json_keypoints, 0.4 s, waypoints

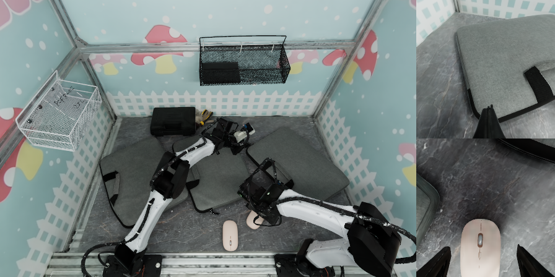R 188 -181 49, 30 -17 -94, -60 -80 -4, 73. L 487 -152 78, 22 -83 -51, -96 -26 2, 0. Camera -124 36 886, 63 0 -78, 0 -100 0
{"right": {"points": [152.6, -160.9, 162.1, 215.8, -144.3, 51.4, 160.6, -218.4, 47.4]}, "left": {"points": [460.5, -51.6, 138.8, 477.1, -154.2, 78.1, 496.4, -149.0, 77.7]}}

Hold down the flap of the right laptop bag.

{"right": {"points": [150.8, -213.2, 203.1, 199.5, -181.0, 90.2, 176.7, -261.7, 88.5]}, "left": {"points": [460.3, -51.9, 138.3, 477.1, -154.4, 77.3, 496.4, -149.0, 77.0]}}
